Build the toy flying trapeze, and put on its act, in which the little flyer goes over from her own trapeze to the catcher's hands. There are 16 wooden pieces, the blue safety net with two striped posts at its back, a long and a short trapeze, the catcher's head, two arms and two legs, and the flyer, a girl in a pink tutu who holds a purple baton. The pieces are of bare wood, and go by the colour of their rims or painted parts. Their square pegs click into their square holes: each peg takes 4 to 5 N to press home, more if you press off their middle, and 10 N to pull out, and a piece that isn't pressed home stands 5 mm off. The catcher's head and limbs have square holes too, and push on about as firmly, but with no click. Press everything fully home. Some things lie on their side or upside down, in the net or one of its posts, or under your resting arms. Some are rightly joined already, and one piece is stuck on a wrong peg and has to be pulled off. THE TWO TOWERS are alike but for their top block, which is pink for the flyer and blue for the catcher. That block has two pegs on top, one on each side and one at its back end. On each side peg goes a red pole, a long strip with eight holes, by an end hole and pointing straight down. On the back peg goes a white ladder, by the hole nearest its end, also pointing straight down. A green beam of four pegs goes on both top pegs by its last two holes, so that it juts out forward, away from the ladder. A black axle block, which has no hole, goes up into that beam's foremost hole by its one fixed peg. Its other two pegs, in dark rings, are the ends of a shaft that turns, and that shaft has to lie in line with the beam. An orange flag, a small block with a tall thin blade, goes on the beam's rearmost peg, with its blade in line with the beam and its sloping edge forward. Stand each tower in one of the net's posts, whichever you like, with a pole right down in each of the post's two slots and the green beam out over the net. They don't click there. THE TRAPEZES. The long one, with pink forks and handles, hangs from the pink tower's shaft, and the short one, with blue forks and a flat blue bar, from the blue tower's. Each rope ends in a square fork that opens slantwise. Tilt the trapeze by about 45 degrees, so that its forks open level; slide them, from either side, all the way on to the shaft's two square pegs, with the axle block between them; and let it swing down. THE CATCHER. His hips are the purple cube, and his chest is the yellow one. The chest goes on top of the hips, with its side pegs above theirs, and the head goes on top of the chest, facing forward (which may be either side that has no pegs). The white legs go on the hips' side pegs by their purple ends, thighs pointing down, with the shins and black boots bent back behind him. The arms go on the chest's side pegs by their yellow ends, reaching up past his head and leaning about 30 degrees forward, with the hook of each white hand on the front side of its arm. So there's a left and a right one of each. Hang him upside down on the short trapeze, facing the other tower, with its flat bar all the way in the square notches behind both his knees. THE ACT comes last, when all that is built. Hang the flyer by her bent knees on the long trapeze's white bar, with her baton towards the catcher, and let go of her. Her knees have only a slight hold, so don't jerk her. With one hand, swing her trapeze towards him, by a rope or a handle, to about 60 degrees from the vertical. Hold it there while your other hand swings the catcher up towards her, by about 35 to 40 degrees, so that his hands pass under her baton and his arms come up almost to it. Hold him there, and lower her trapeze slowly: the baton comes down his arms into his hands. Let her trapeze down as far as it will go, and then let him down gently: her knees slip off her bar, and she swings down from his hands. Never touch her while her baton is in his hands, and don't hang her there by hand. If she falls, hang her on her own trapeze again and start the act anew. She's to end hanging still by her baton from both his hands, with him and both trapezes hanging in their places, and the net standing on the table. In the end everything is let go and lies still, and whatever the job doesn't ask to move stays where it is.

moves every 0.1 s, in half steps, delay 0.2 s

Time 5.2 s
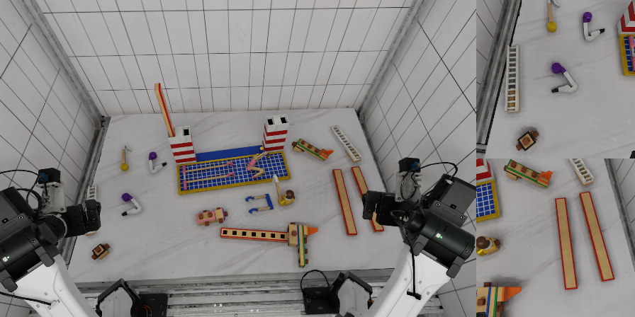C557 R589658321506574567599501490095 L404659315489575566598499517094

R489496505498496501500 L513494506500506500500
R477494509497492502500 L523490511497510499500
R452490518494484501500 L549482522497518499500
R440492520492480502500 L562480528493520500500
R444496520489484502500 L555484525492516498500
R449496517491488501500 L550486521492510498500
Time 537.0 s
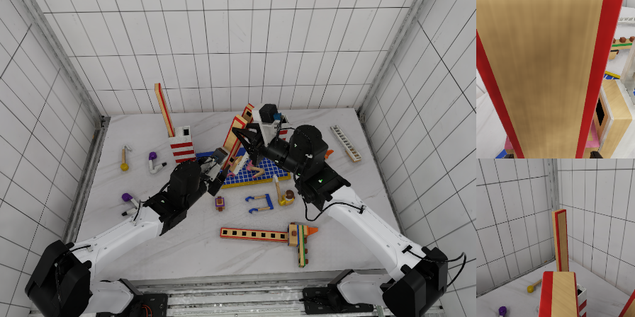C557 R498635359419501558558506581015 L489678363550532581577526442045

L504488502
L503494501503500498500
L500498500502500499500
L500504500
hold
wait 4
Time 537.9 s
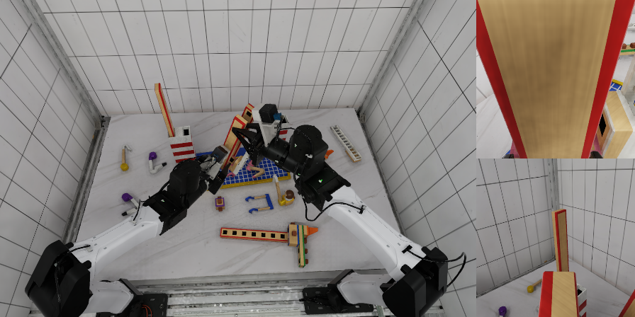C557 R498635359419501558558506581015 L489678363550531581577526442045

hold
hold
L500500500498500501460
L500500500498500501460
L500500500498500501470
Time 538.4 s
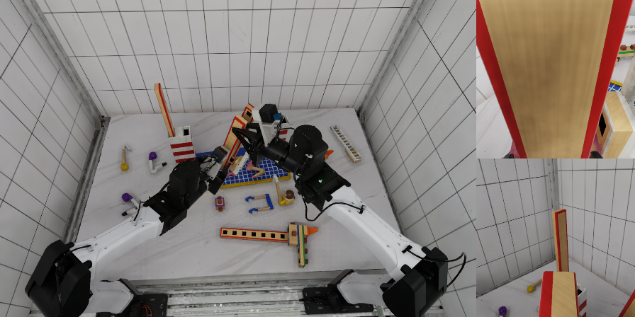C557 R498635359419501558558506581015 L489678363550530581577526442031

L500500500498500501470
L500500500498500501470
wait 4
R500500500498500501515
R500500500498500501515
R499500498498500501513
R498510501 L501482502504500495490
R496514500495498496500 L502474503507498493490
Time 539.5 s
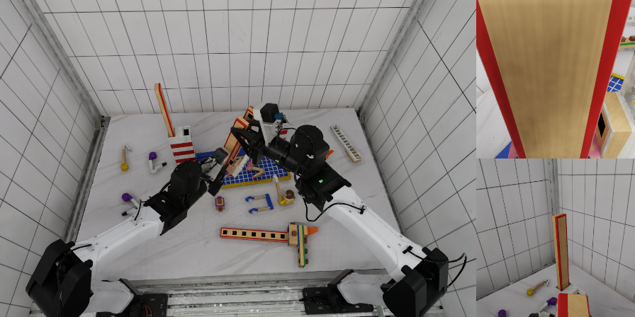C557 R499633359419498559559506581029 L489681362549536580576526441031

R496516500495498496500 L502474503507498493490
R506516491493498497500 L502474503507498493490
R517516482493498497500 L502472503507500493490
R540520466492498495500 L502474503507500493490
R556530454491498494500 L502474503507500493490
R555542455488496491500 L502472503507498493490
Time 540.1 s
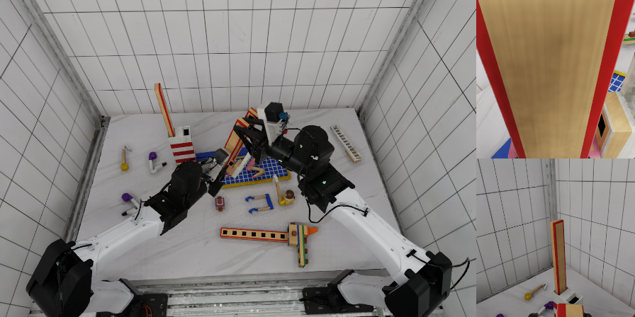C557 R502630356420495560560504580029 L489681362549536579576526441031

R555552459485496483500 L503472505507498493490
R556562468484496474500 L503470505509498492490
R558572472483496468500 L503468505509498492490
R557586486483496457500 L503468505509498492490
R557596501484496447500 L503468505509498492490
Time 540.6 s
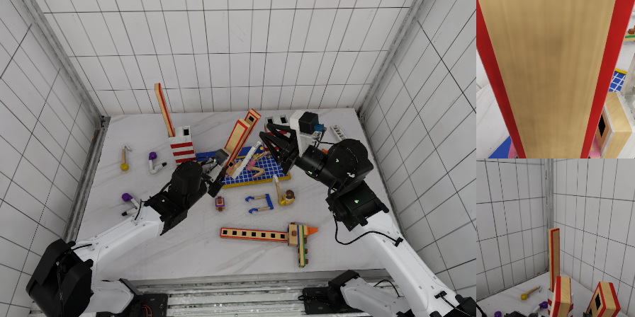C557 R518625347421492561562498579029 L489682362549537579576526441031

R551608523480494437507 L506462499506498491490
R549608531479490435507 L509458492501498490490
R544618537472486440507 L517458485493496488490
R542630538467484445500 L521456480485492483490
R536626528465482454500 L523458476482492483490
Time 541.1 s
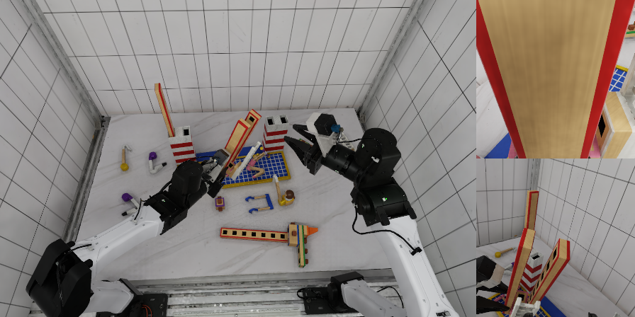C557 R532631352425515565561477576037 L488682362548540578576525440031

R534622521463480462505 L522468475478490483490
R536616518462480469505 L517478473474488485490
R539614518460480473500 L518484472473488486490
R525598506464484482500 L514486480480490486490
R525596499461484486500 L514492480478488487490
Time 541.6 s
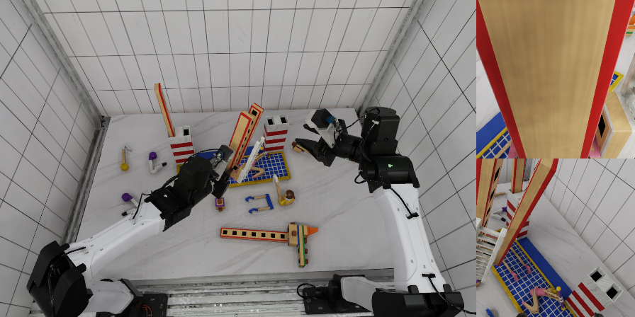C557 R544647363430542558551472581043 L493679356548551572579511440031

R527598495459484490500 L513494478477488489490
R537602503456484489500 L518490472474486488490
R527592498459486494500 L515484479481488488490
R524594490457486498508 L513486478481488488490
R527590483456486501508 L510488478478486490490
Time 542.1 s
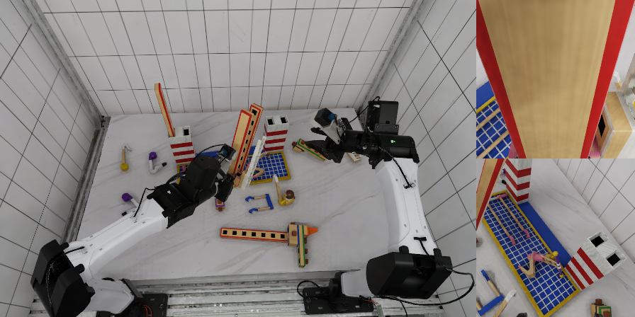C557 R551659368433554550546477586043 L495680352546560566582500443031

R536594490454486502505 L511490472474484488490
R524582485457488503500 L513488478481488488490
R524584481458488504505 L509490476479488489490
R529580478459490506505 L509492473478486490490
R540586485459492506500 L513490468474486488490
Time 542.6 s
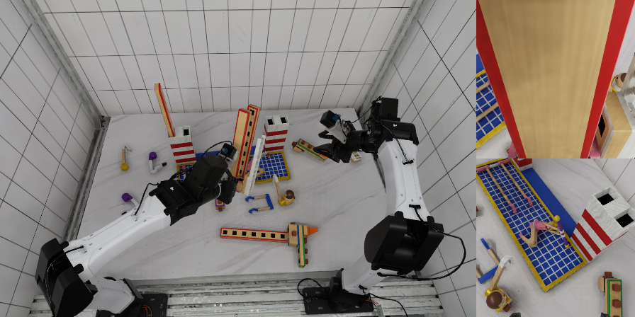C557 R560671371434564540541487590054 L496681347543569559586489450031

R531576481460494508500 L512488474481488488490
R528574485466494509500 L508490471479488489490
R533568489470494509500 L507492470478486490490
R544572499470494509500 L510492466473486491490
R533566492470496509500 L509492473480488491490
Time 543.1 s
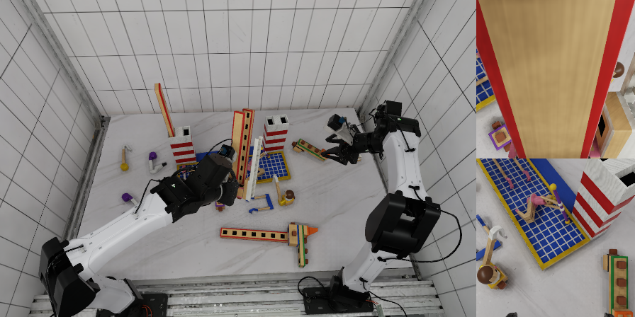C557 R571681376435567535541492591055 L496681342541576551589479459031

R526568496473496509500 L506494475479488492490
R525566499477496509500 L504496472476486491490
R533570512480496510500 L506494468473484491490
R526566505478496511500 L508492474480488491490
R522570510478496511500 L507494473479486492490
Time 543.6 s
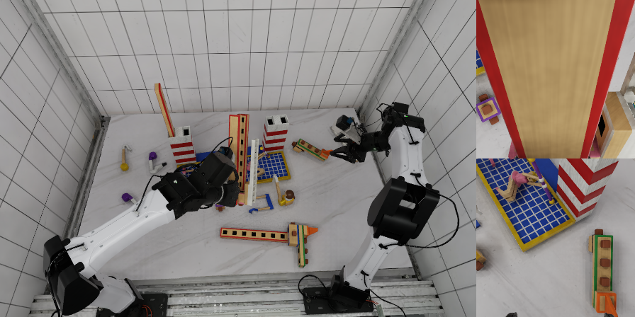C557 R581689383436568535541492591055 L497681338540582542591471470031

R517572513483496510500 L504496472478486490490
R522578524484498512500 L505498469473484491490
R513572511481498511500 L505496474480488494490
R510578513482498513500 L506496475480486494490
R504582514482498513500 L505496474477484493490
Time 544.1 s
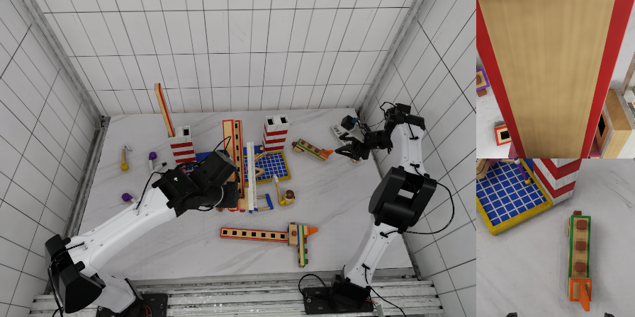C557 R588697391437568537541489591055 L496682334540585533592464482031

R505592523482498513500 L503498470473484491490
R499580510479498515500 L503498475480488494490
R496584505477498516500 L502500473474484492490
R491580501477498516500 L504498472471482492490
R489574497479498515500 L504498476474482492490
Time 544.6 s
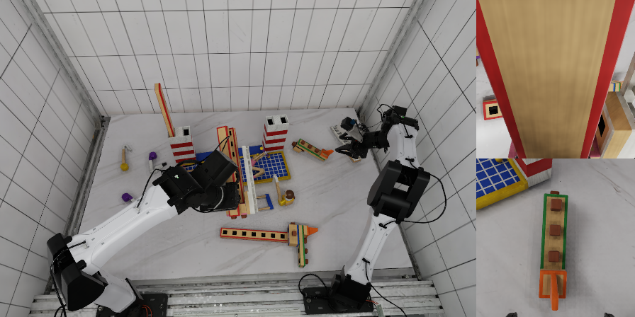C557 R592708399437568538541487591055 L497682329541588523591459496031

R485574491477498516500 L502500473470480493490
R479568485475498517500 L501502471463476492490
R479554480477498516500 L501504471457472491490
R478546476477498516500 L499506472454470490490
R478540471475498517500 L499508472454470490490
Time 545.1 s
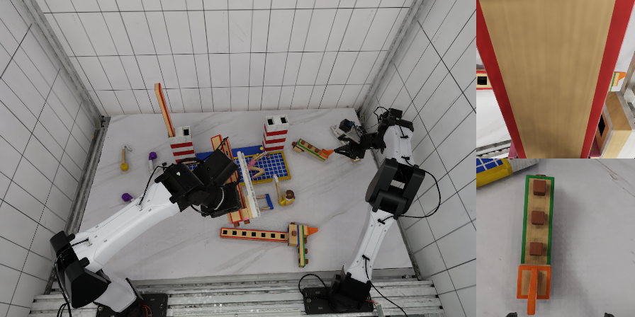C557 R594714403437568538540486590055 L498683325542590512589456514031

R477538470474498516500 L501508471452470490490
R476540468473498517500 L505508474452470490490
R474542465473498517500 L509510476452470490490
R475544463471498518500 L506508480464480494490
R475546463471498518500 L507510481468482494490
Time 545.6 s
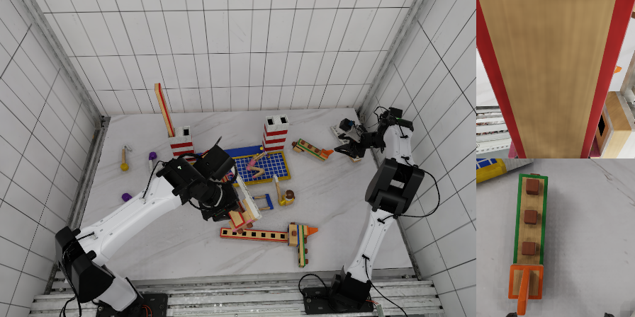C557 R594714404438568539540485590055 L498685322548588495580459543031

R475546463471500518500 L506512482469484495490
R474546462471498518500 L507514484474486495490
R474546462471498518500 L506518487477488497490
R474544462471498518500 L504516488483492499490
R474544462471498518500 L503514489488496500490
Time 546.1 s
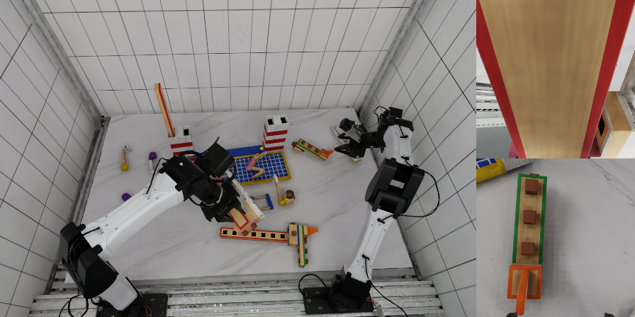C557 R594714404438568539540484590055 L500686321551585489575462555031

R474546462471498518500 L501512490491498501490
R474546462471498518500 L498512489491498501490
R474544462471498518500 L496512490491498501490
R474544462471498518500 L496512490491498501490
R474544462471498518500 L496512490492498502490
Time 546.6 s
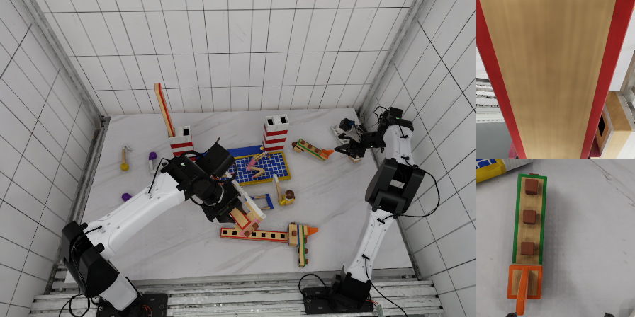C557 R594714404438568539540484590055 L500686321552584488574463556031

R474544462471500518500 L496512490492498502490
R474546462471498518500 L496512490492498502490
R475540463473498517500 L496512490492500502490
R477536462474500516500 L496512490492500502490
R476530465477500516500 L496512490492500502490
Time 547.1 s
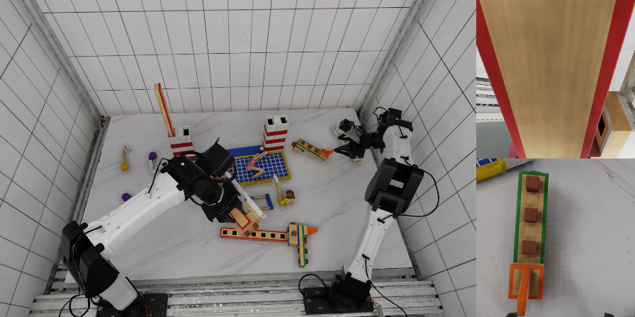C557 R594715404437568538540487590055 L500686321552584488574463557031

R477528467477500516500 L496510490494500501490
R477526467479498515500 L495508489494500501490
R478524469479498515500 L496508490
R478524469479498515500 L496508490
R478524469479500515500 L495508491
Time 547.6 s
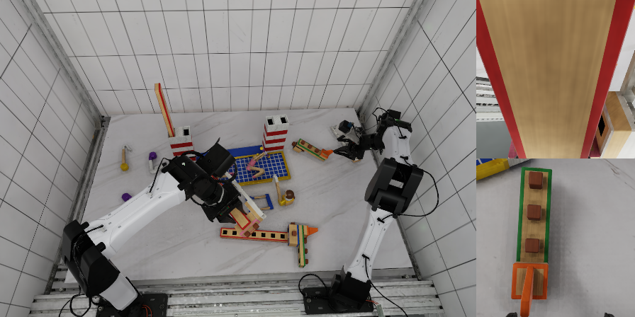C557 R594716403437568537541488591055 L501687321552584487574463557031

R477524470479500515500 L495508491
R477524470479498515500 L495508491
R478524469479498515500 L495508491
R478524469479498515500 L495508491
R478524469479500515500 L495506491
R478524469479500515500 L497504495
R477524470479498515500 L497500495
R477524470479498515500 L498500497
R478524469479498515500 L498500497
R478524469479500515500 L498500497
R478524469479500515500 L498500497
R477524470479498515500 L498500497
R478524469479498515500 L498500497
R478522469479498515500 L498500497
R478524469479500515500
R500500500500500500500 L500500500
L500500500
R498502497
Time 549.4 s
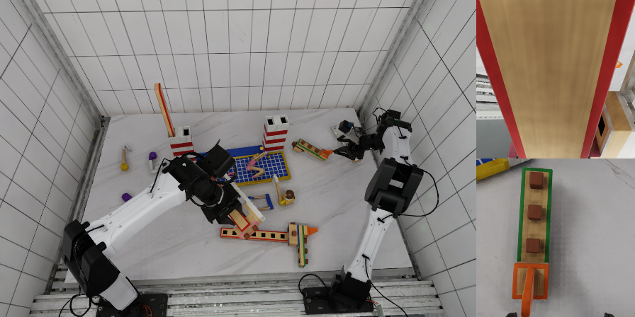C557 R594716404438568539540485590055 L500688320551585485574465558031

R492504486490500504500
R489506481489500505500
R489506478487500506500
R488506477487500506500
R490506480489500505500
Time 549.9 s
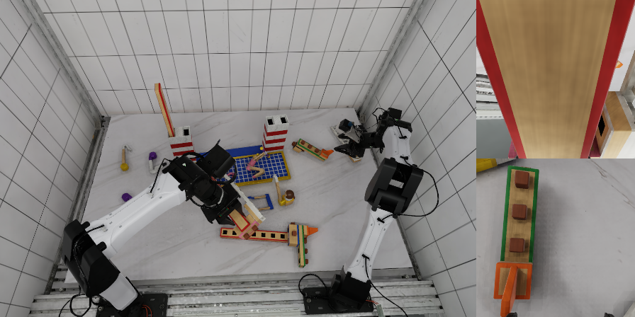C557 R595716406439567542540481590055 L500688320551585485574465558031

R494504490493500504500
R496504490495500503500
R493504488493500504500
R492504484490500504500
R490506480489500505500
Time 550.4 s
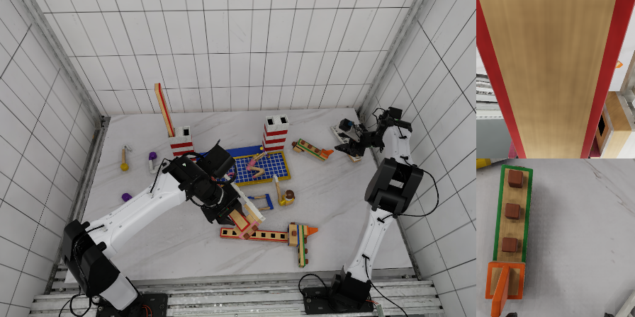C557 R596715408440567544540477589055 L500688320551585485574465558031

R488508477487500506500
R488508477485500507500
R487508475485500507500
R487508475485500507500
R487508475485500507500
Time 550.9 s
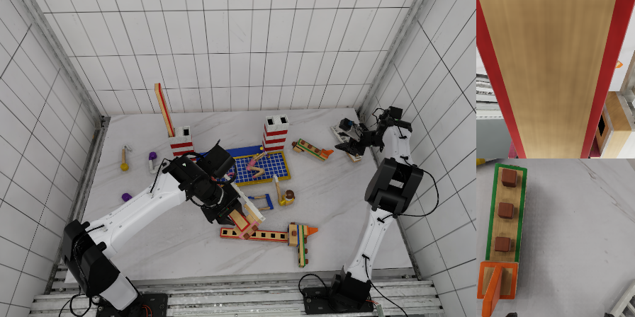C557 R596715408440567545540476589055 L500688320551585485574465558031

R487508475485500507500
R487508475485500507500
R487508475485500507500
R488506477485500507500
R489506478487500506500
R492504484490500504500
R494504487493500504500
R495504489495500503500
R495504489495500503500
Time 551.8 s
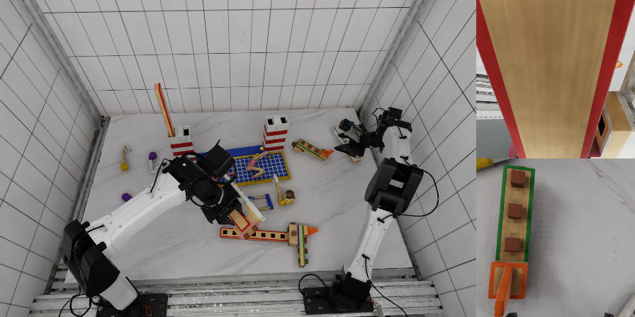C557 R595716407439567542540480589055 L500688320551585485574465558031

R494504490495500503500
R495502491
R495500491
R495500491
R495502491
R495500491
R495500491
R495502491
R495500491
R495500491
R495500491
R495502491
R495502491
R495500491
R495500491
R495500491
R495500491
R496500493
R496500493
R496498493
R497498495
R497498495
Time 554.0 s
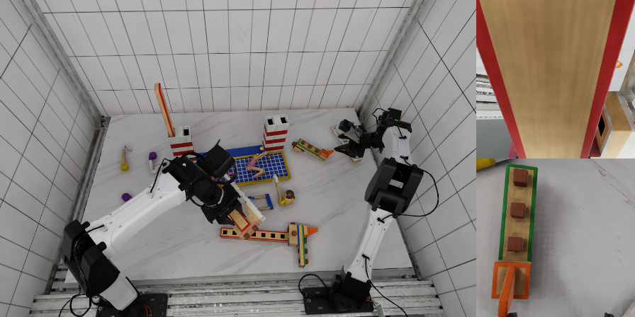C557 R595716406439568541540482590055 L500688320551584485574465558031

R497498495
R497498495
R497498495
R497498495
R497498495
R497498495
R496496498
R497494499
R500492500
R500492500
R497494495497500502500
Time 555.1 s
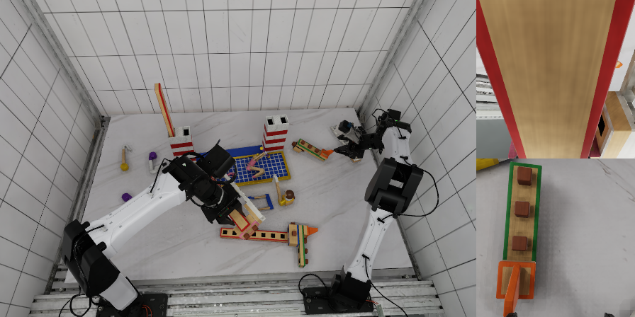C557 R595717405439568540540483590055 L500688320551584485574465558031

R492498491495500503500 L500498500
R487502482490500506500
R484504477486498511500
R481506469482498513500
R477508467481498514500
R476512468482498516500
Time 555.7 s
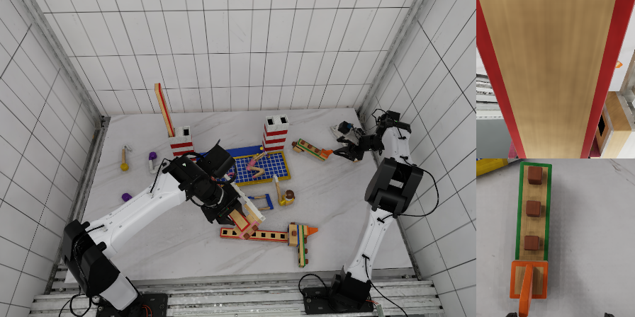C557 R593718401436569535541492591055 L500688320551584485574465558031

R475514466480498517500
R474518465478498518500
R472518466478498518500
R475520471483500518500
R478520476483500515500
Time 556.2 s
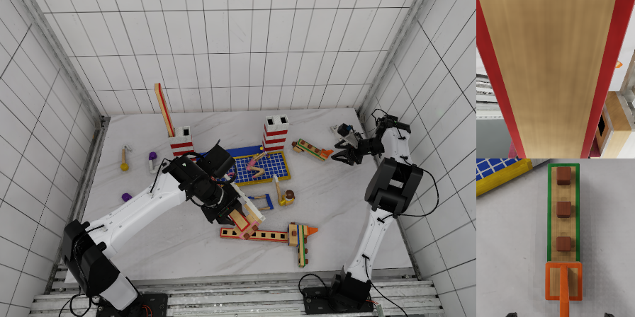C557 R590719396432568528541503591055 L500688320551584485574465558031

R483514484488498512500
R487506494494498509500
R492506502500498507500
R497504511505500504500
R502502518508500502500
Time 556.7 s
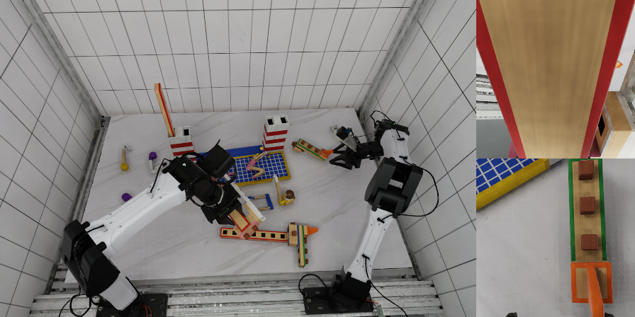C557 R589720393430567524541510591055 L500688320551584485574465558031

R505500523511500498500
R504500521511498498500
R505498523511498498500
R507496524512500497500
R507498524512500497500
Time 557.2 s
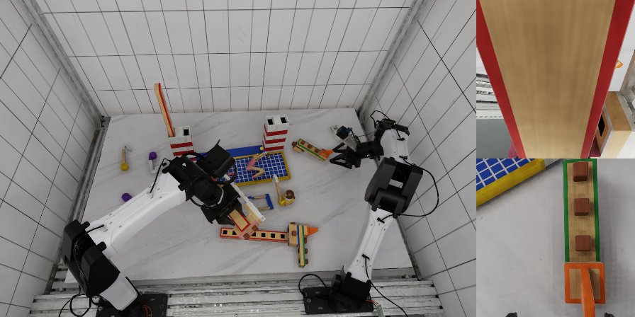C557 R589720395431567526541507591055 L500688320551584485574465558031

R506502522512500497500
R508500521511500495500
R505500516508500498500
R503500512
R502500508
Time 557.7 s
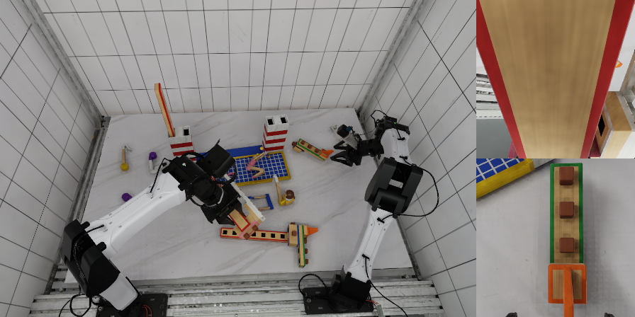C557 R590720397432567530541501591055 L500687320551584485574465558031

R502500508
R502500508
R502502508
R502500508
R501500509
R502502508
R502500508
R502500508
R502500508
R502500508
R493508511
R486516516
R474528518
R464536517501500502500
R466534514
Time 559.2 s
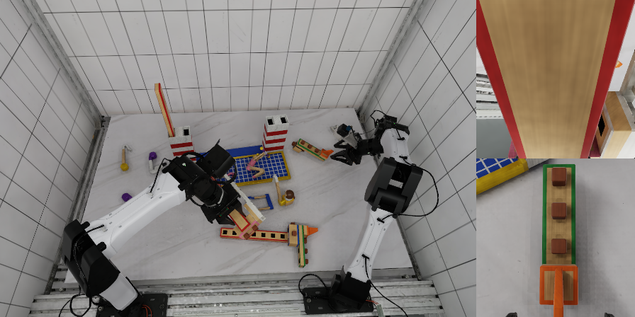C557 R589721399433567531541499591055 L500687320551584485574465558031

R474526516
R482518516
R487514513
R484516508
R482516509
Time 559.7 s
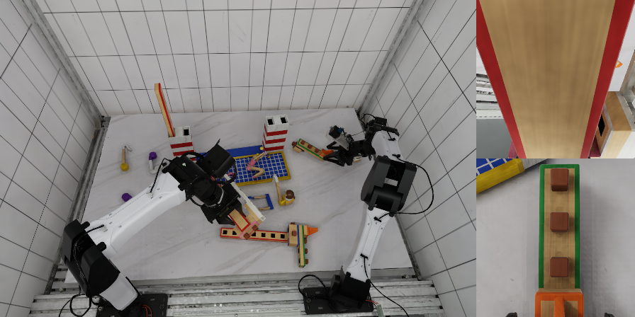C557 R585725401433567532542499591055 L500687320551584485574465558031

R481518507
R481518507
R480522505
R485520502
R489516502
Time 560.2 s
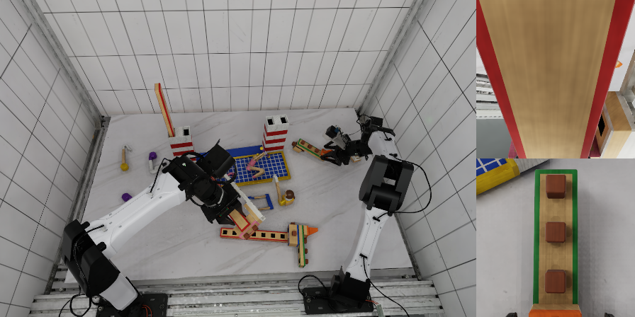C557 R583727403433567532542498591055 L500687320551584485574465558031

R492512502
R494512501
R493512500
R493512500
R493512500
